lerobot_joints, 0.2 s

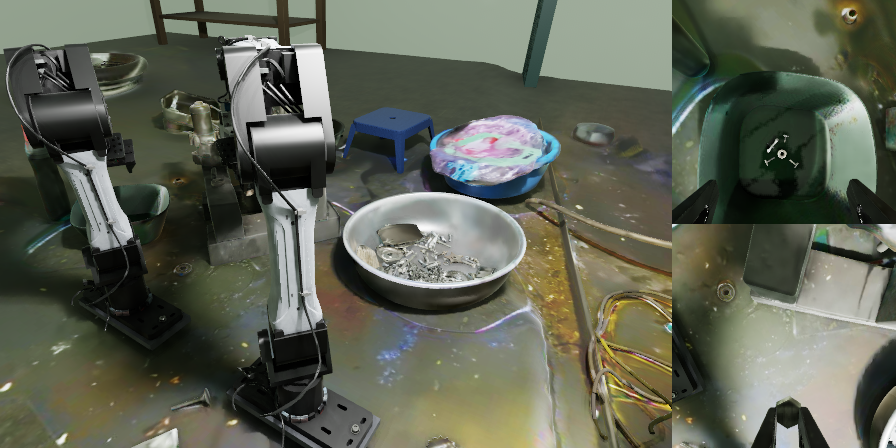R joints 48 89 84 -67 -6 -15, 215 77 226, 12 32 -94, 90 -43 -3, 16. L joints 61 72 53 -37 5 5, 172 466 176, 34 44 -83, 80 -59 1, 88. Camera -295 -432 565, 73 45 -52, 53 -85 0
{"right_j1.pos": 48.3, "right_j2.pos": 88.9, "right_j3.pos": 84.4, "right_j4.pos": -66.8, "right_j5.pos": -6.4, "right_j6.pos": -15.1, "right_grip.pos": 17, "left_j1.pos": 60.7, "left_j2.pos": 72.1, "left_j3.pos": 52.7, "left_j4.pos": -37.1, "left_j5.pos": 4.6, "left_j6.pos": 5.1, "left_grip.pos": 93}

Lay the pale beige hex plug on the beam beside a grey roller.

{"right_j1.pos": 53.9, "right_j2.pos": 93.6, "right_j3.pos": 89.4, "right_j4.pos": -64.0, "right_j5.pos": -1.8, "right_j6.pos": -5.7, "right_grip.pos": 11, "left_j1.pos": 60.7, "left_j2.pos": 72.1, "left_j3.pos": 52.7, "left_j4.pos": -37.1, "left_j5.pos": 4.6, "left_j6.pos": 5.1, "left_grip.pos": 92}
